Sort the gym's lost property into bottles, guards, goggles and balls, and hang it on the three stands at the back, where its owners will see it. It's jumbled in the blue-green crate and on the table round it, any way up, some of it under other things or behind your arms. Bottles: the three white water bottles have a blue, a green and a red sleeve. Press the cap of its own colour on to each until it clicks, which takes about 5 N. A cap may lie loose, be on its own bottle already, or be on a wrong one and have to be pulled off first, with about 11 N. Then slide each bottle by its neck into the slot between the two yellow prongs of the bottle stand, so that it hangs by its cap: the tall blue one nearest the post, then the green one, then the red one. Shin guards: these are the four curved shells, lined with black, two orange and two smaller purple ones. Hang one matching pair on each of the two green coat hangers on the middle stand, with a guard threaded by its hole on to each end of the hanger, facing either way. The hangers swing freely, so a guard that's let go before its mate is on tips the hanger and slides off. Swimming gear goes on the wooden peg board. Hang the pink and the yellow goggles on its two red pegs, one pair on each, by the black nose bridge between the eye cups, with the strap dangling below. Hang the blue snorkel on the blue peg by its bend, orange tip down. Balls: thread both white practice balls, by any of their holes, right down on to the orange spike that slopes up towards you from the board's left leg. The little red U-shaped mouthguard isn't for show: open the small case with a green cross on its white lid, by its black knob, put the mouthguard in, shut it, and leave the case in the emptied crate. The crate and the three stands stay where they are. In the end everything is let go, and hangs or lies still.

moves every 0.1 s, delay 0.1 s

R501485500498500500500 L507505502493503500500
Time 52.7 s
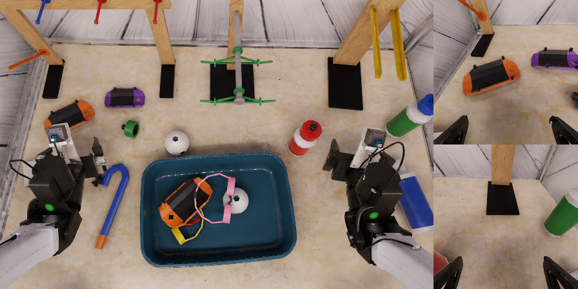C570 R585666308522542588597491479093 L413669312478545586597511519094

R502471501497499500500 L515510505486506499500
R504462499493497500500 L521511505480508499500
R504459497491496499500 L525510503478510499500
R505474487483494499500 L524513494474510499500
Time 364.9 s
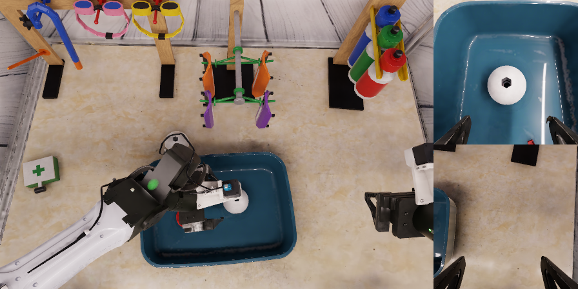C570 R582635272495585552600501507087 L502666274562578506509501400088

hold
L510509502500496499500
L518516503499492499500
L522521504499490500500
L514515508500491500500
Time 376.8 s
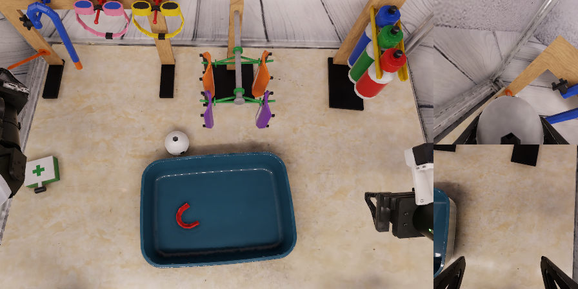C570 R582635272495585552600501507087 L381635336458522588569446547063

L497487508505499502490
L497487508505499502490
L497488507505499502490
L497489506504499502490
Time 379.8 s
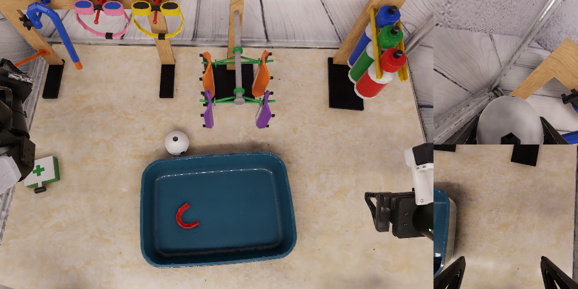C570 R582635272495585552600501507087 L377639344455516588571446546063

L502499502
L502499502
L502499502
L502500501
L502500501
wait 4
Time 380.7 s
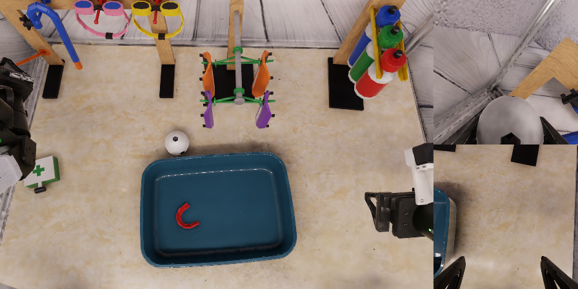C570 R582635272495585552600501507087 L378638345455515588571446546063

hold
L499504505
L499508509
L500508508
L500505504
hold
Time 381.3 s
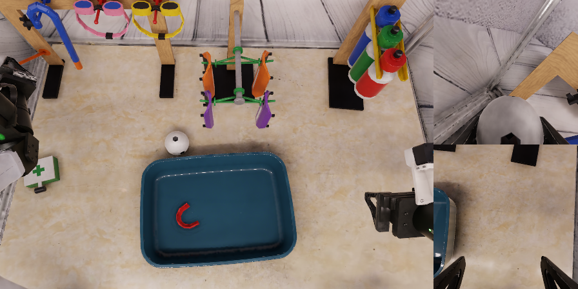C570 R582635272495585552600501507087 L378641347455516588571447546063

L499497499
L499497499
L500498499
L499503504
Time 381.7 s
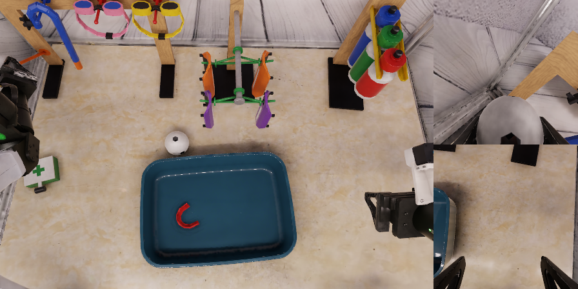C570 R582635272495585552600501507087 L378641347455516588571446546063

L499508510
L500512515
L500516516
L500515516
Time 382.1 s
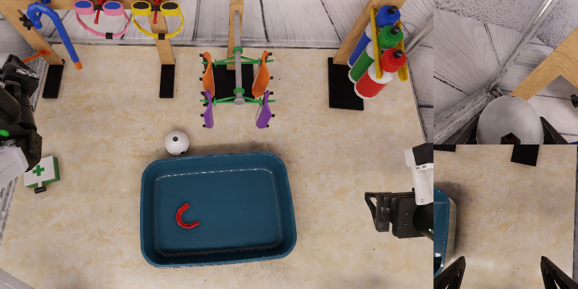C570 R582635272495585552600501507087 L378643350455515588571446546063

L500513517
L500514518
L500515518
L500512512
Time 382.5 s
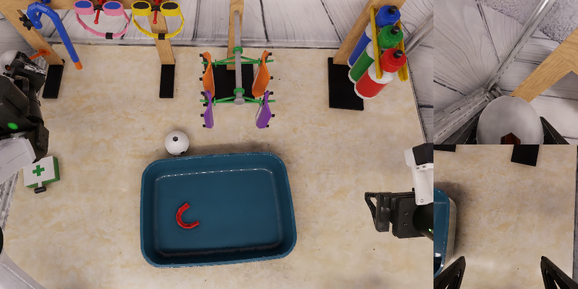C570 R582635272495585552600501507087 L378648356455515588571447546063

L500511510
L500509509
L500508511
L501510509
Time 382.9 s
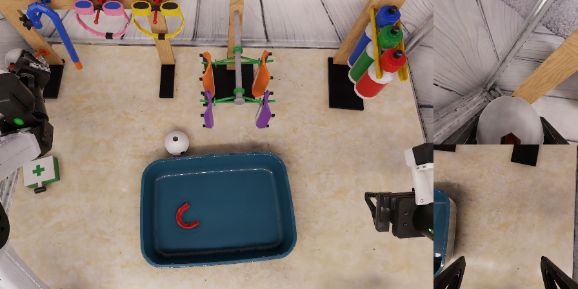C570 R582635272495585552600501507087 L378651360455515588571447546063

L500510507
L500509507
L500509507
L501509508
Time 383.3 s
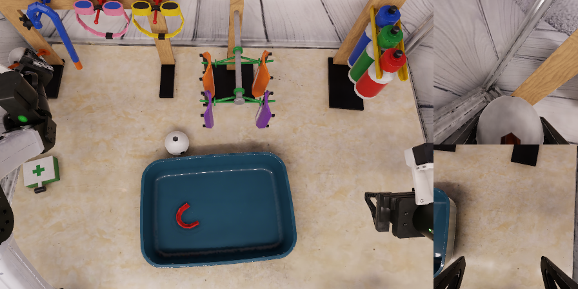C570 R582635272495585552600501507087 L377653362455515588571447546063

L500508505
L500506503
L500504500
L500503500
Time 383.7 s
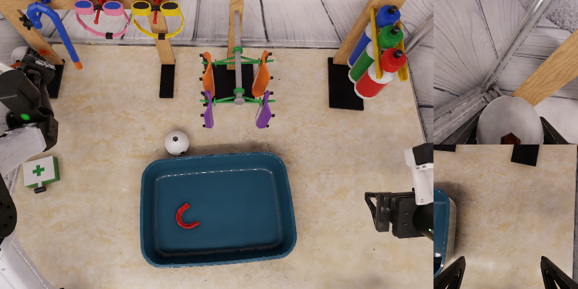C570 R582635272495585552600501507087 L378654364455515588571447546063

L500504500
L500504500
L500503500
L500503500
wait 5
L500500500499500499514
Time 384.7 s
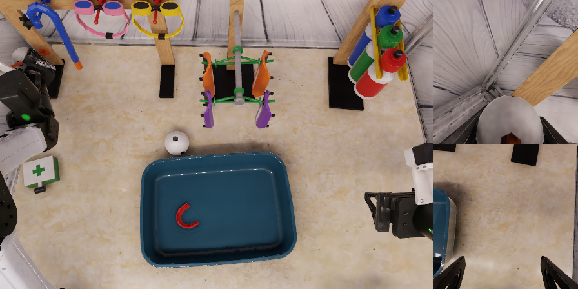C570 R582635272495585552600501507087 L378655364455515588571447546063

L500500500499500499512
L500500500499500499509
L501502499
L501503499
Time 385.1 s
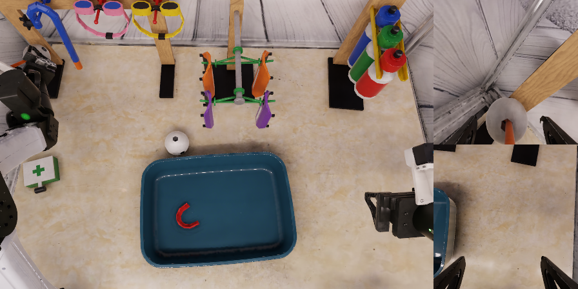C570 R582635272495585552600501507087 L377654364455515588571446546074

L501503499
L501501497498500500513
L502499496498500500513
L502498496499500500507
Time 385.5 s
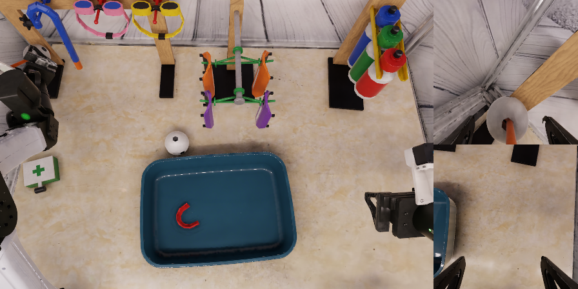C570 R582635272495585552600501507087 L377655364455516588571446546083

L502497496
L502497496
L502497496
L502497496
L501497496
L505488490
L508479484
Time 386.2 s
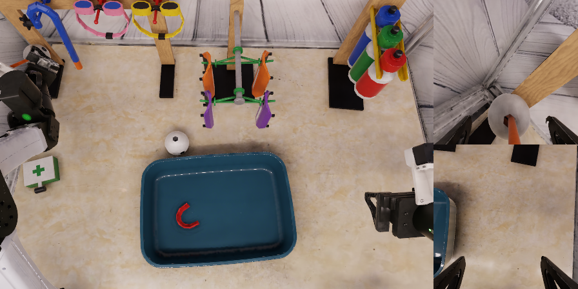C570 R582635272495585552600501507087 L378656363455517588571447547086

L512467477
L514461475
L514462473
L514467473
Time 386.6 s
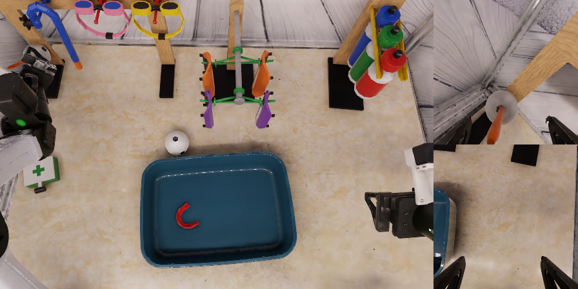C570 R582635272495585552600501507087 L382647356455516588571447546086

L520480472496501498500
L527491473492503496500
L523500481492503496500
L525511483489503495500
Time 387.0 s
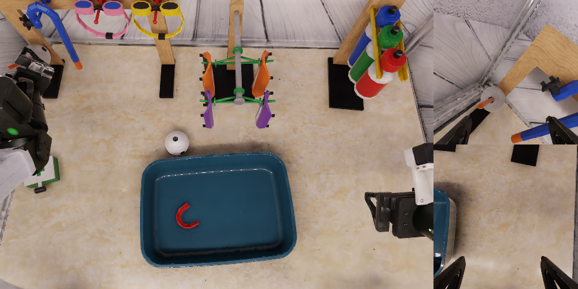C570 R582635272495585552600501507087 L389637348457517589571446545086

L527522482485504494500
L530527480483504493500
L533526478483505492500
L533525476482505492500
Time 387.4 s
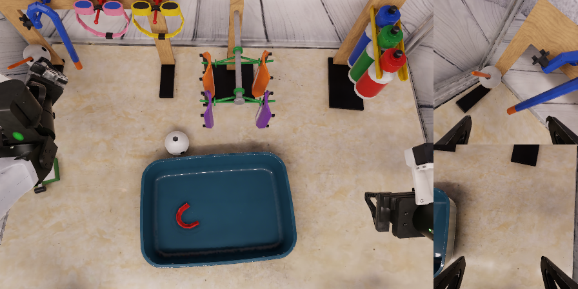C570 R582635272495585552600501507087 L398640342463529588571448547086

L528526477483504493500
L529527475481505492500
L530529473480505492500
L526526476482504493500
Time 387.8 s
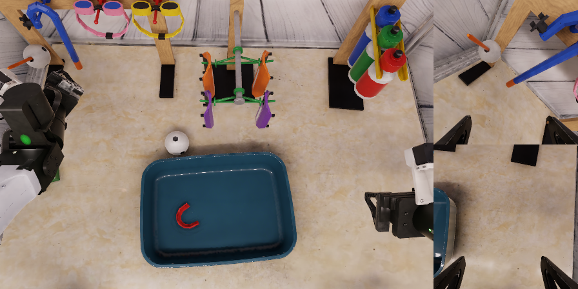C570 R582635272495585552600501507087 L408644336470544584571451551086

L529522475480505492500
L532520473478506491500
L536508477477507489500
L538496482478508487500
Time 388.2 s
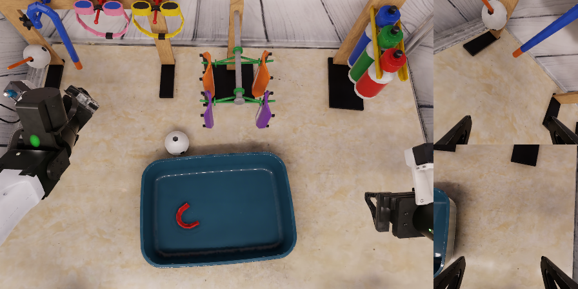C570 R582635272495585552600501507087 L417650328478562575571457556086

L539486491478508486500
L540486495476509486500
L543497499473509488495
L544511499471510490495
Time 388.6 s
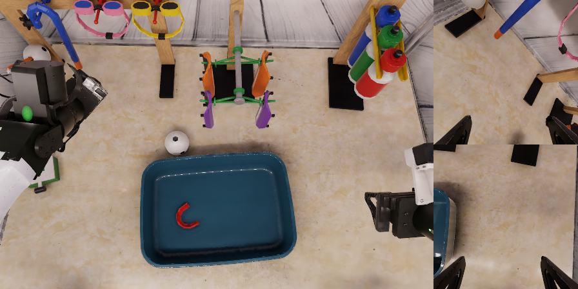C570 R582635272495585552600501507087 L430638329492573568571456555086

L535521493473508493500
L535525490474507495500
L537524489475507497500
L538521493478507498500
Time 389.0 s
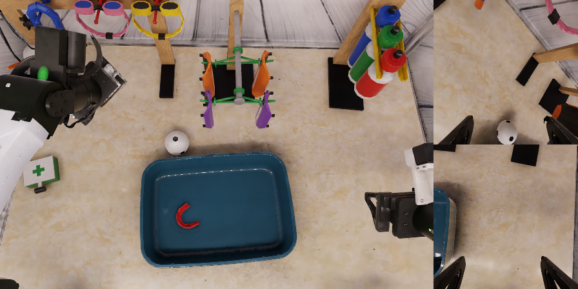C570 R582635272495585552600501507087 L442638331502585553573462557082

L539526489478507499500
L537530484477507501500
L536531483477506502500
L536534479477506503500
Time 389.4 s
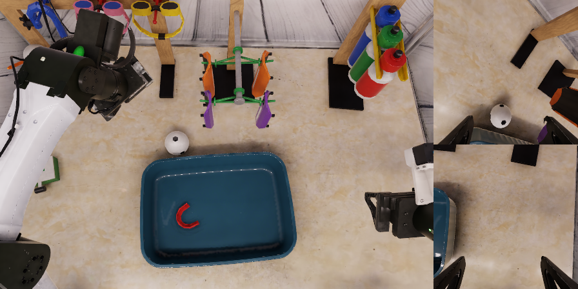C570 R582635272495585552600501507087 L455641330507591540578470555082

L533538474477506504500
L530539471477506505500
L526539471478505506500
L520537473480504506500
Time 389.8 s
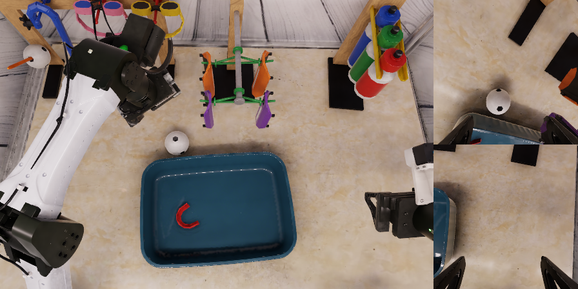C570 R582635272495585552600501507087 L467648326506597525583482552082

L514534473481503506500
L509530476484502505500
L504523483487501504500
L501522484489500504500
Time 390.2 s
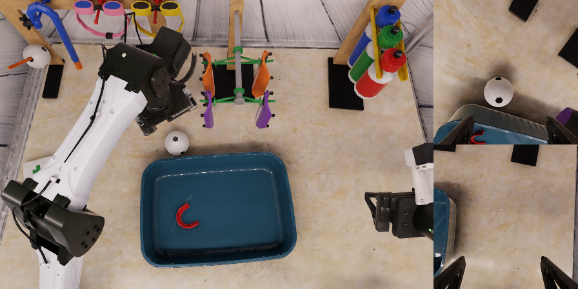C570 R582635272495585552600501507087 L473654320502599514586491550082

L499522485489500504500
L499523484489500504500
L498525483489500504500
L498527483488500504500
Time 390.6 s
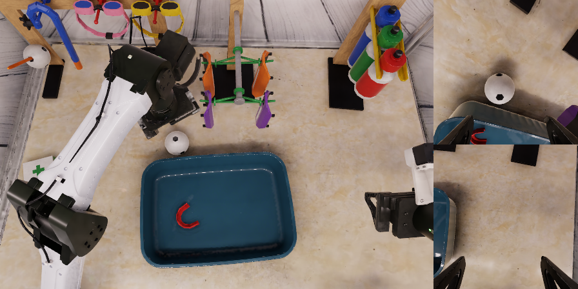C570 R582635272495585552600501507087 L474656318501599511587493549082

L498525484489500504500
L499521487491500503500
L498522487491499504500
L498519489492499503500
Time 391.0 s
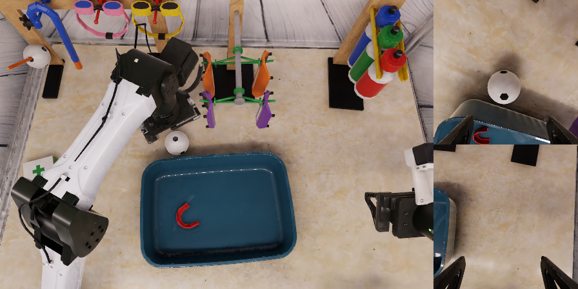C570 R582635272495585552600501507087 L474659316499600507587497549082

L498516492493499502500
L498515493493499502500
L498515493493499502500
L498515493493499502500
L498515493493499502500
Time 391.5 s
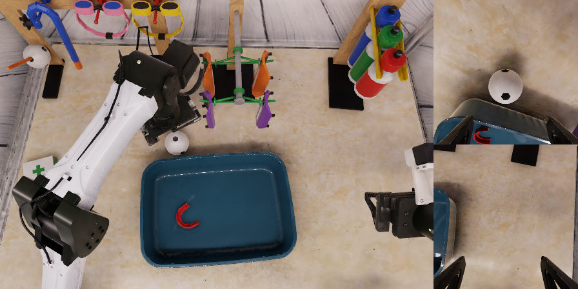C570 R582635272495585552600501507087 L474660315499600506587498549082

L498513493494499502500
L498508494496500502500
L498502496
L498499497
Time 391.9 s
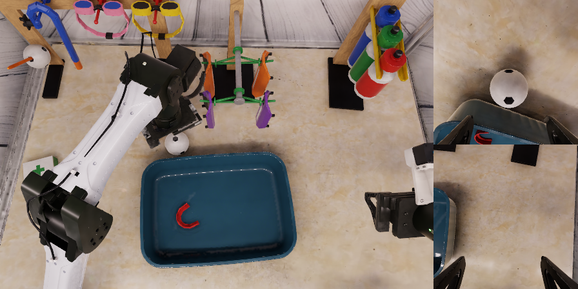C570 R582635272495585552600501507087 L474663314497600501587502549082

L499499498
hold
hold
hold
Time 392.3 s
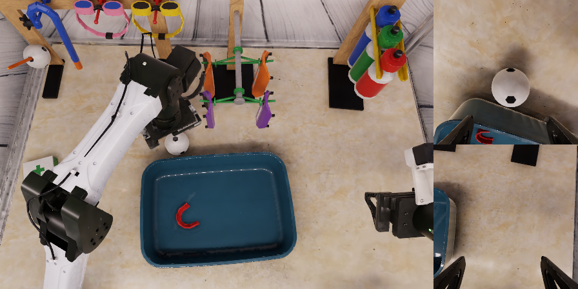C570 R582635272495585552600501507087 L474663313497600500587503549082

hold
L499511501500500499500
L498522502
L499527504501500497500
L503520510504501495500
L506511513506501494500
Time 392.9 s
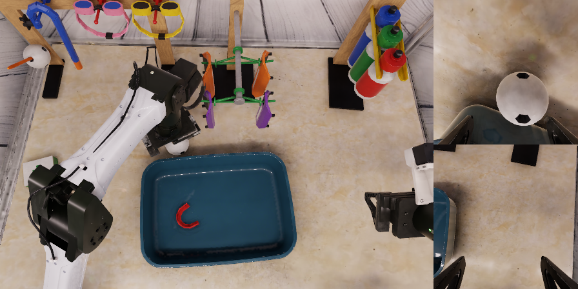C570 R582635272495585552600501507087 L472673310494600494587508549082

L505501514507501495500
L504500512506501496500
L503500510506501496500
L503502508505501497500
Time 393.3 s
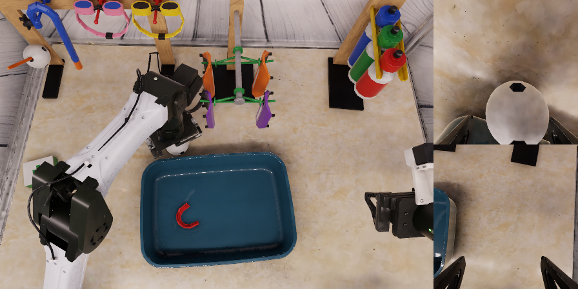C570 R582635272495585552600501507087 L474678311496600495587506549082

L503501508505501497500
L504498509505501496500
L504498508505501497500
L504499507504501497500
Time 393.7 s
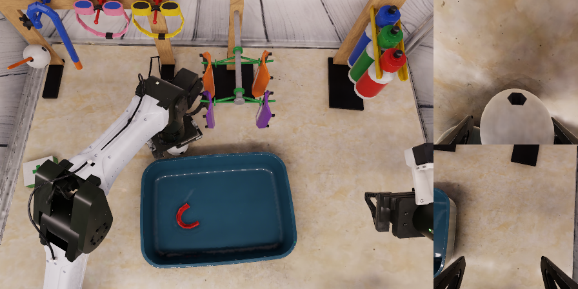C570 R582635272495585552600501507087 L474681311496600496587506549082

L504497506504501497500
L503495506504501497500
L502494505503501497500
L502493505503501497500
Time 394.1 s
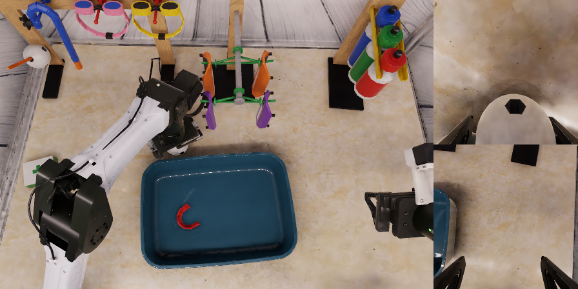C570 R582635272495585552600501507087 L474683312496600497587505548082

L502492505503501497500
L503492505503501497500
L503492504503501497500
L502492504503500498500
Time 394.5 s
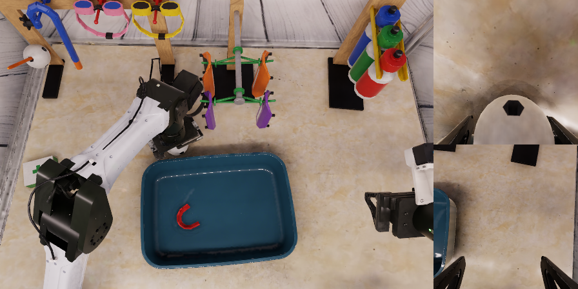C570 R582635272495585552600501507087 L474683312497600497588504548082

L501493503
L500495503
L499498502
hold
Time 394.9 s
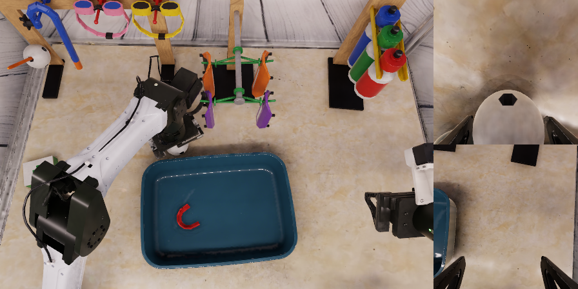C570 R582635272495585552600501507087 L475681313499600499588501548082

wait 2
L496500504
L492499507
L492499507
L494500505
L497502501
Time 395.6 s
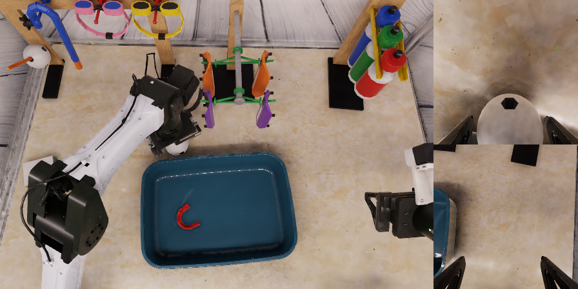C570 R582635272495585552600501507087 L473680314500600500587500549082

L499503499
L499503499
L499503499
L499503499499500501466
L500503499499500500466
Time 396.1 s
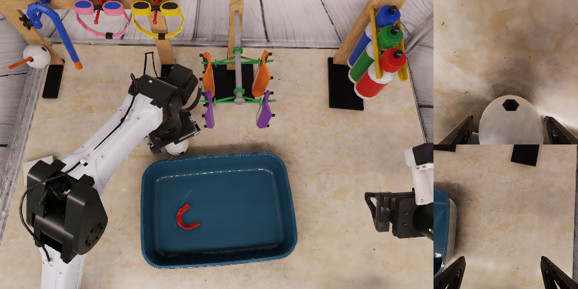C570 R582635272495585552600501507087 L473680315500600500587500548074

L500503500499500500483
L500503500499500500487
L500503500499500500487
L500503500499500500487
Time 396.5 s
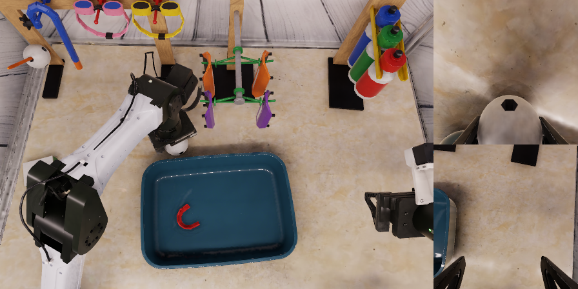C570 R582635272495585552600501507087 L473679315500600500588500548062

L500494499
L501485499
L501472499
L500465498
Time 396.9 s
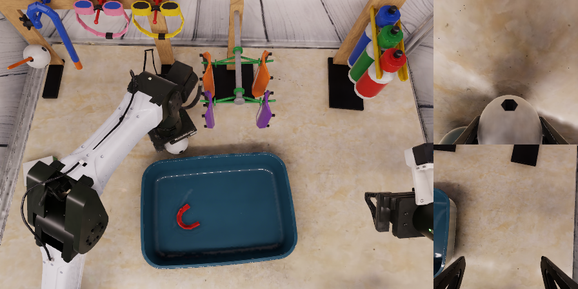C570 R582635272495585552600501507087 L473676315500600501588500548062

L499476495
L498491492496500502490
L497503490495500502490
L498504493496500502490
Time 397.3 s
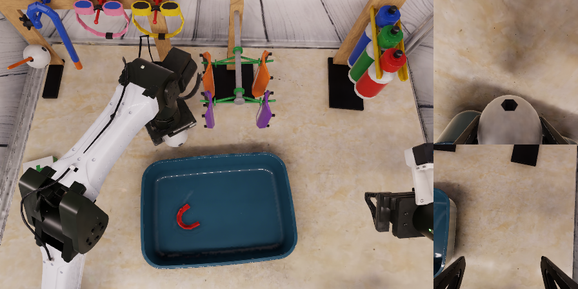C570 R582635272495585552600501507087 L474668316501600502588499548062

L500503496
L501502498
L501502499
hold
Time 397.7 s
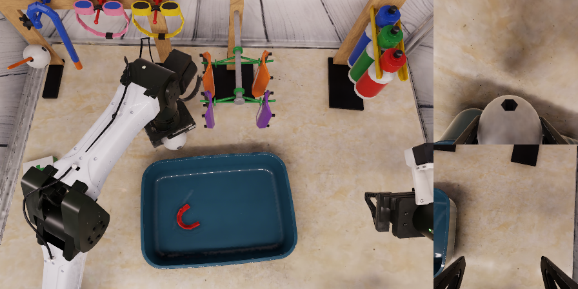C570 R582635272495585552600501507087 L473669315499600499588501548062

hold
hold
L489483506503500499490
L479466511505500498490
L467462513506500498490
